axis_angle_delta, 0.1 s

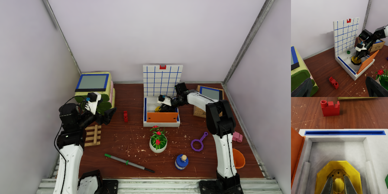R 442 -32 64, 0 76 -64, 100 0 -1, 16. L 304 249 307, 79 -58 -21, -59 -81 0, 88. Camera -117 54 883, 63 2 -78, 1 -100 -1

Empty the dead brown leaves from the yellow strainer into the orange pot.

right position: -0.1 -0.2 -1.7; rotation: 0.13 0.99 0.02 0.7; gripper: 0.0
left position: 0.0 0.0 0.0; rotation: -0.29 0.65 -0.71 0.1; gripper: 8.9
